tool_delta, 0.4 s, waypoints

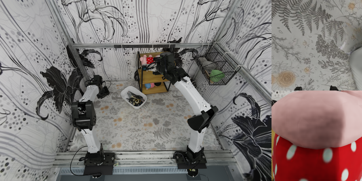R 128 467 632, -24 36 90, -2 -93 37, 62. L -261 758 585, 10 90 42, 87 -28 41, 30. Camera 893, 0 77 64, 100 1 0

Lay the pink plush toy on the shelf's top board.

R461535565488508492472 L500500500500500500499
